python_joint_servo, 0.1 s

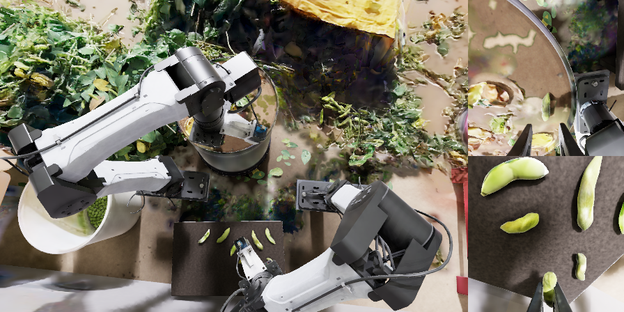R joints 140 103 57 -45 0 104, -220 -42 197, 1 0 -100, 58 -82 1, 11. L joints -50 70 65 -86 0 49, 109 96 360, -1 2 -100, -99 17 1, 29. Camera -71 5 927, 22 7 -97, 9 -99 -6
right.servo_j([2.437, 1.796, 0.997, -0.784, 0.003, 1.818])
right.gripper.move(0.011)
left.servo_j([-0.880, 1.215, 1.133, -1.507, -0.001, 0.851])
left.gripper.move(0.029)

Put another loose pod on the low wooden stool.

right.gripper.move(0.010)
left.servo_j([-0.883, 1.216, 1.126, -1.501, -0.004, 0.844])
